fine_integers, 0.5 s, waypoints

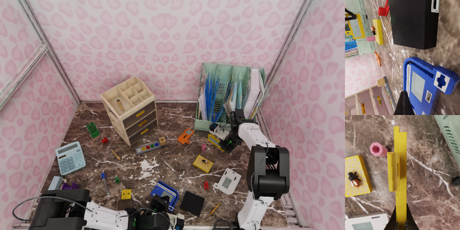R 374 -294 77, 16 16 -97, 71 -70 1, 8. L 137 -19 50, 72 -43 -55, -47 28 -83, 0. Camera -103 -57 912, 63 2 -77, 1 -100 -1
37371,-29429,7686,-28024,-11769,-3289,838,13710,-1944,4987,-11925,21022,-11288,0

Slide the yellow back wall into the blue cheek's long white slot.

30860,-13138,11908,-27162,-13099,-3470,0,13711,-1960,5002,-11931,21037,-11301,0
